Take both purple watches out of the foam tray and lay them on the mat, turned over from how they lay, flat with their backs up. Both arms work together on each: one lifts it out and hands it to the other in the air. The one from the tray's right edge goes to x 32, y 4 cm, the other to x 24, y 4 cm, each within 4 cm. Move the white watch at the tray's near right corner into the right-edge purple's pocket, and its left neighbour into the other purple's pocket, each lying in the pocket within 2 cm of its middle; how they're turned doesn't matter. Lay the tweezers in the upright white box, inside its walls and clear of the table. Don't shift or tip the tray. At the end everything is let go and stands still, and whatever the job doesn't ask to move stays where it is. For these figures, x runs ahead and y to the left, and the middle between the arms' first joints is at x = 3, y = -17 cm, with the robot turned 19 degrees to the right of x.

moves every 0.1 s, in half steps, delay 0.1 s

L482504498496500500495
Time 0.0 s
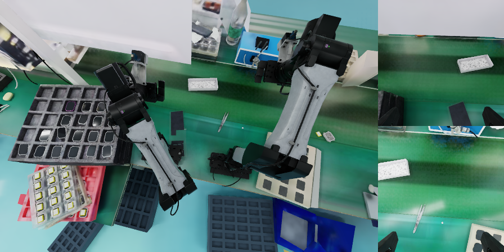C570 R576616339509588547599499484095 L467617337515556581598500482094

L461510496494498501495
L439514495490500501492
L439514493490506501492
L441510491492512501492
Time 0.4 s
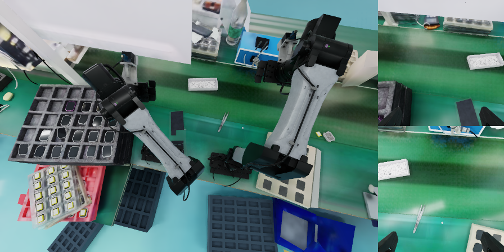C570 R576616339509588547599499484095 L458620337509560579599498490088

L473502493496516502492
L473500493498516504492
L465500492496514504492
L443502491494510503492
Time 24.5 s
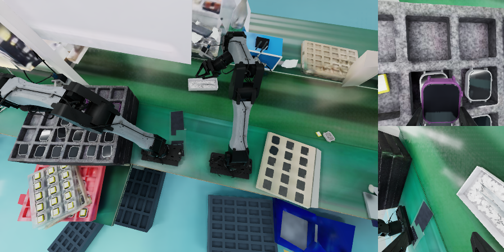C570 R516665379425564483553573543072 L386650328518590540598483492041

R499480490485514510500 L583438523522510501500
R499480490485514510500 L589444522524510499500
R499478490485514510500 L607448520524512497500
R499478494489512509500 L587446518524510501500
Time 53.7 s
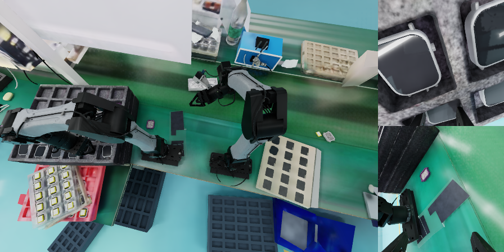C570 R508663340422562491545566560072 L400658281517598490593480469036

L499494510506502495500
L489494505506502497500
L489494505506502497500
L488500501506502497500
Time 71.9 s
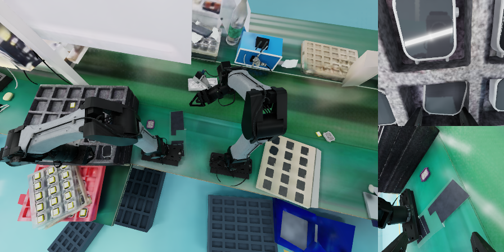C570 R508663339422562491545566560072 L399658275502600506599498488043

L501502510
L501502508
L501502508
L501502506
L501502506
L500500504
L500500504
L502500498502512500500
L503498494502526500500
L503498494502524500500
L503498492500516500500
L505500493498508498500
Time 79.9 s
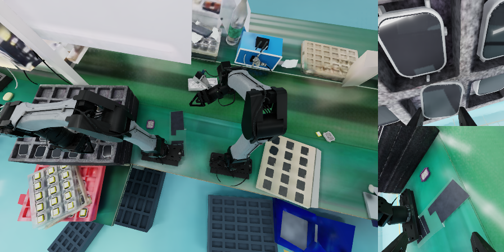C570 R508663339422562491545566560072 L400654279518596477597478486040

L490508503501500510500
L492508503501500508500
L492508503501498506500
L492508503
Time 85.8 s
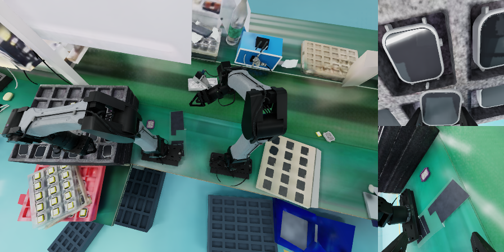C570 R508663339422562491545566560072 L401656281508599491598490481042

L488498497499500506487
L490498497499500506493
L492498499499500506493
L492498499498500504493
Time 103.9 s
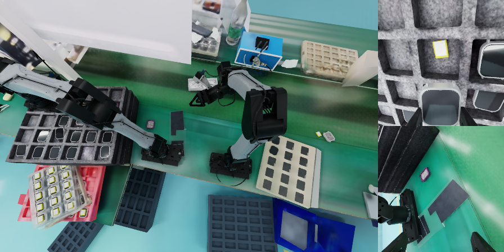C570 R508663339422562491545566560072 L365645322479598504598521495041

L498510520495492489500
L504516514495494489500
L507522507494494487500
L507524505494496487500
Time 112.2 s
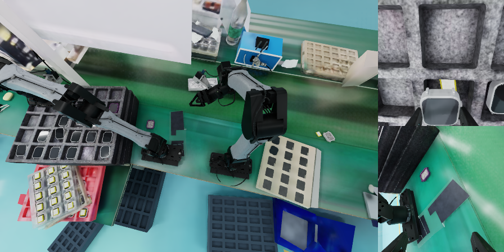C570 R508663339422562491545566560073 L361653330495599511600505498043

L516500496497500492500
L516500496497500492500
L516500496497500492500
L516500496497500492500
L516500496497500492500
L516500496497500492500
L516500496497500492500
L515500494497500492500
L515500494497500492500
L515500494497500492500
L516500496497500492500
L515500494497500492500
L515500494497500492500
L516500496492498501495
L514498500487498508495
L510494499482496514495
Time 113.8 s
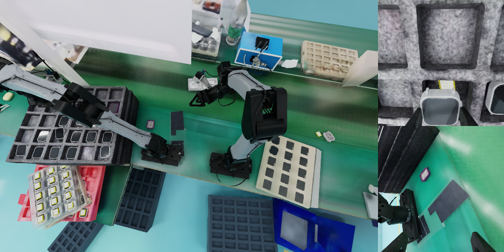C570 R508663339422562491545566560073 L362653330496599510600505498042

L502492500478494517506
L486488502484492520500
L480488498492492519500
L478488501496494517500
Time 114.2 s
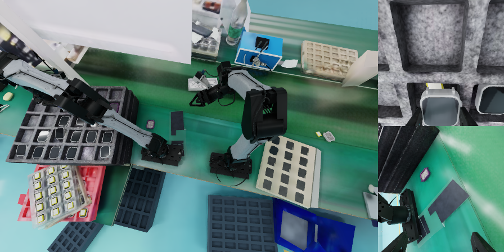C570 R508663339422562491545566560073 L365654330495600502600505497042

L478488501498496516500
L478488501498496516500
L478488501500496514500
L478490503500498514500
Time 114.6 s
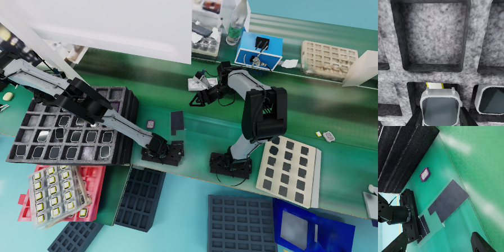C570 R508663339422562491545566560073 L365654330494600500600506499042

L478490505502498514500
L478490505504500514500
L477492509505500511500
L473492513507500511500
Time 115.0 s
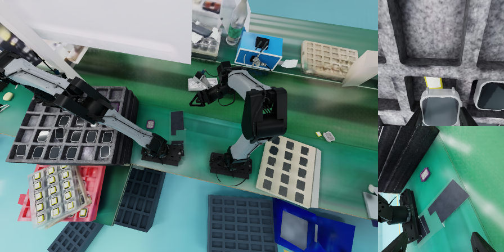C570 R508663339422562491545566560073 L366653329493600497600507500042

L473494513507500511500
L475494513507500511500
L481496510505500507500
L489498507
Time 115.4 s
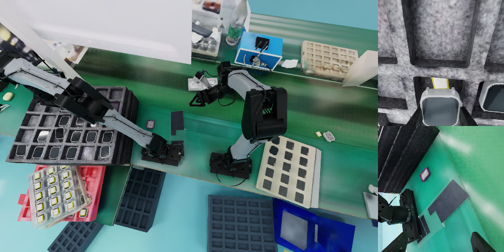C570 R508663339422562491545566560073 L364653330489599498599511500042

L494498505
L500504502
L502508502
L504508502
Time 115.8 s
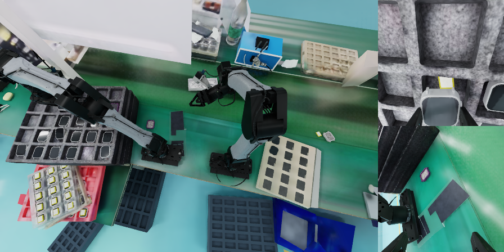C570 R508663339422562491545566560073 L363651330487599500599513500042

L504508502
L502508500
L500508500
L500508500
L500508500
L500506500
L500504500
hold
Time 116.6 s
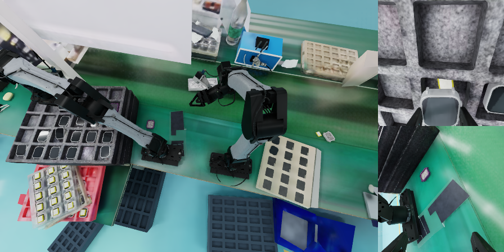C570 R508663339422562491545566560073 L363652330488599500599512500042

hold
hold
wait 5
L502506504506502497500
L503510506509502493500
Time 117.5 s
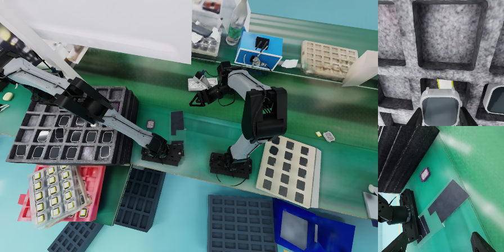C570 R508663339422562491545566560073 L363652331488599500599512500042

L503516508507502493500
L503520508503504494500
L500520502501502494500
L500522500501502494500
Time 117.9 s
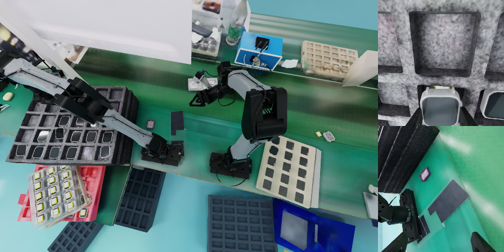C570 R508663339422562491545566560073 L363653332490599503600510500042

L500518500501502494500
L500516500
L500516498
L500516498
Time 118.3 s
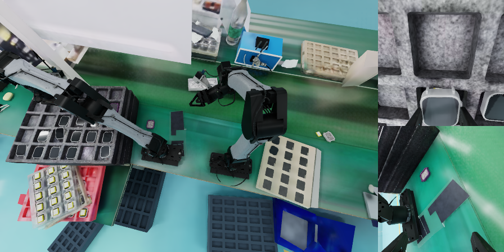C570 R508663339422562491545566560073 L363654332491600503600509500042

L500516498500502496514
L500516498500502496505
L500514498
L500506498500502500495
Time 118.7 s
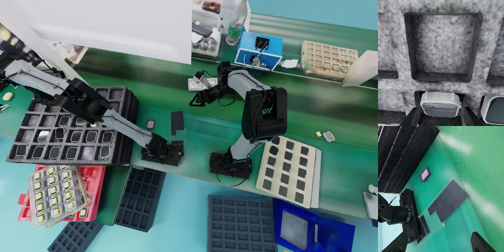C570 R508663339422562491545566560073 L363655332493600503600507500052

L498506496
L498506496
L498504496
L498504496
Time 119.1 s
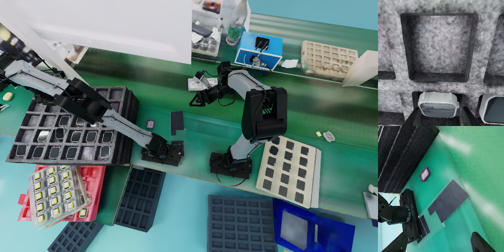C570 R508663339422562491545566560073 L364655332494600504600506499047

L498506496
L498506496
L498506496
L498504496
L498504496
L498504496
L498504496
L498496496
L498488496500500504500
L498480496501500506500
L496472496501500510500
L496470504511500507500
L497466508521502504500
L498464516532502498495
L501464522538502498495
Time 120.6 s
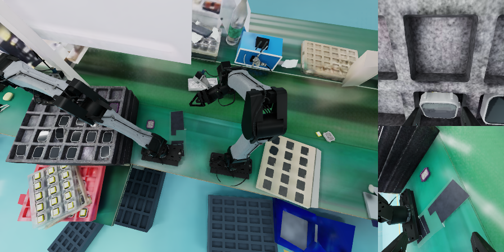C570 R508663339422562491545566560073 L363655333495599509600505499046

L501464522530502501492
L503470528528504499492
L505474530530504495492
L505476530534504494492
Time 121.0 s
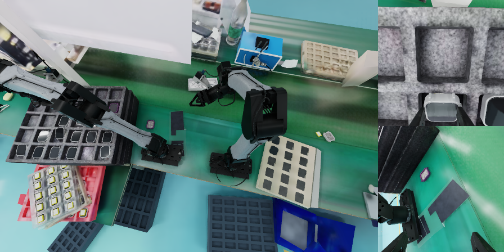C570 R508663339422562491545566560073 L363654335498598522600502499035

L503480528534502494492
L503486522526502495492
L504488518518502498492
L504486516510502501492
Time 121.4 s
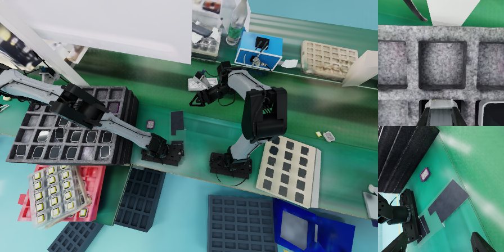C570 R508663339422562491545566560073 L363653337501594534600499499024

L503488512506502501492
L503486508504502502492
L503486506504502502495
L503488506
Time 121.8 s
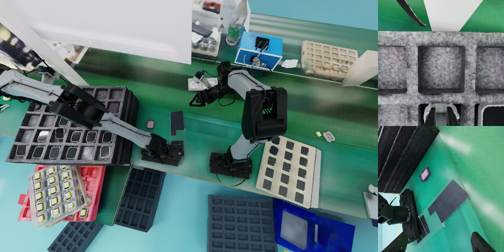C570 R508663339422562491545566560073 L363653338502593537600498499013

L502488504
L500488502
L500490502
L502492502
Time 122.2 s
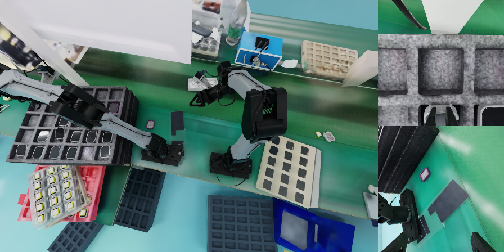C570 R508663339422562491545566560073 L363652338502593538600499498012

L504498500
L504498500
hold
hold
hold
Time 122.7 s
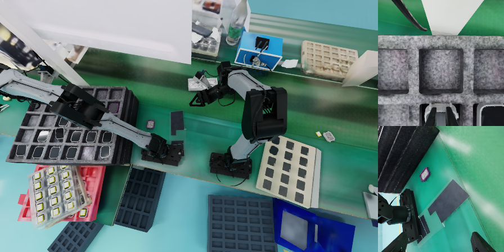C570 R508663339422562491545566560073 L363651338502592538600499498012

hold
L499502490
L500504484
L500506482
L496506482
L494504485
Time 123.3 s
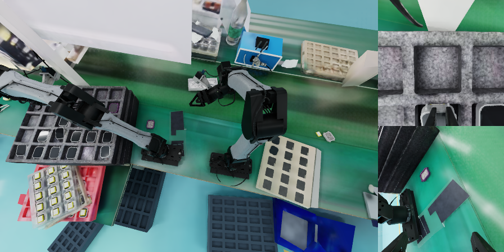C570 R508663339422562491545566560073 L364653337504593538600497498012

L495502489
L495506489
L493508489
L492512487
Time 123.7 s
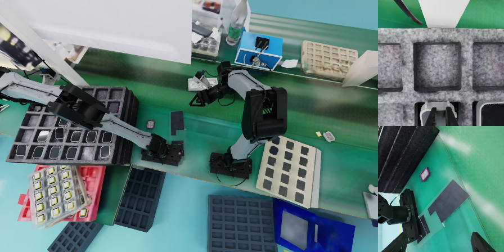C570 R508663339422562491545566560073 L364653337503592539600498497012

L494514487
L494514487
L494514487
L494514487
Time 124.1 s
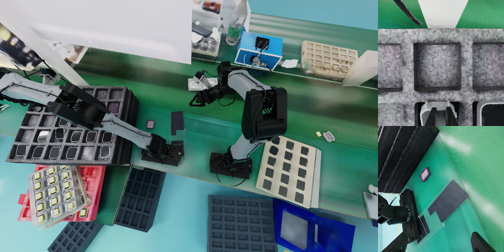C570 R508663339422562491545566560073 L364653337502592540600499497012

L494514487
L494514487
L494514487
L494514487
L494514487
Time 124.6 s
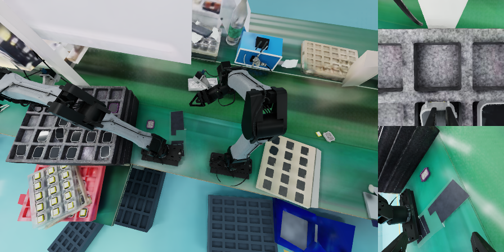C570 R508663339422562491545566560073 L364653337502592540600499497012

L495514489494498501500
L495512491
L497512490
L495512491
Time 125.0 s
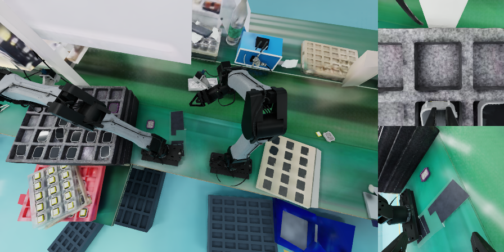C570 R508663339422562491545566560073 L364654337502591541600500497012

L497512492
L498496500500498498500
L499482506504498498500
L496482519508498499500
L500484532514498498500
L503490546518500496500
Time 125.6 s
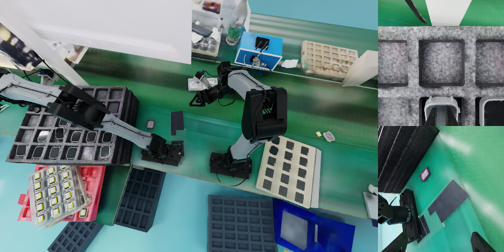C570 R508663339422562491545566560073 L363652336500592540600501498012

L504490556522500495500
L506496550520500496500
L505502542518500496500
L508504535514502496500
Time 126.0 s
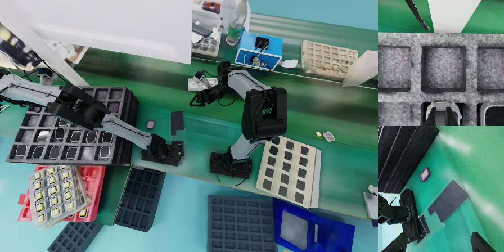C570 R508663339422562491545566560073 L363653338500590544600500499012

L508504533514502496500
L507504529512502497500
L507504523512502497500
L506504519509502495500
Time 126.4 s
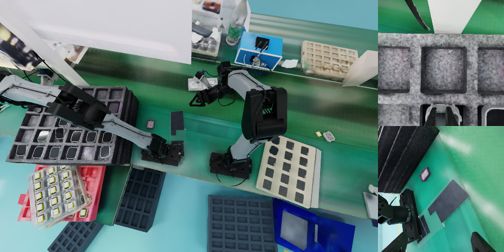C570 R508663339422562491545566560073 L363653338499589545600501500012

L506504515509502495500
L506504515507502495500
L508504519507504495500
L510496519507504495500
